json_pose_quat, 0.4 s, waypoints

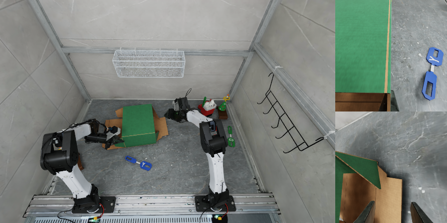R 518 -71 69, 42 60 -68, 13 -79 -60, 47. L 315 209 83, 11 -86 -49, -99 -15 3, 2. Camera -124 -42 876, 65 -2 -76, -1 -100 2
{"right": {"position": [0.518, -0.071, 0.069], "rotation": [0.327, -0.918, 0.009, -0.225], "gripper": 0.047}, "left": {"position": [0.315, 0.209, 0.083], "rotation": [0.341, 0.659, -0.558, 0.372], "gripper": 0.002}}

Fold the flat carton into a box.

{"right": {"position": [0.528, -0.063, 0.043], "rotation": [0.315, -0.921, 0.020, -0.229], "gripper": 0.048}, "left": {"position": [0.312, 0.209, 0.073], "rotation": [0.333, 0.664, -0.566, 0.357], "gripper": 0.000}}
